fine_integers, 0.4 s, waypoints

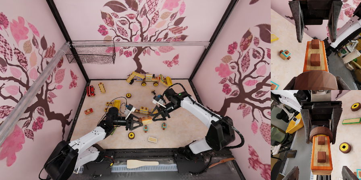R 182 -57 242, -35 88 -33, 78 8 -63, 59. L 158 26 215, -4 -99 -12, -78 -4 62, 51. Camera -123 63 887, 63 -1 -77, -2 -100 0
18192,-5729,24213,-15687,-11038,-3149,5925,15810,2626,21521,15468,-7853,6337,5090

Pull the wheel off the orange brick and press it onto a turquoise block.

17144,-1955,22835,-15788,-10968,-3338,5912,15810,2626,21521,15468,-7853,6337,3732
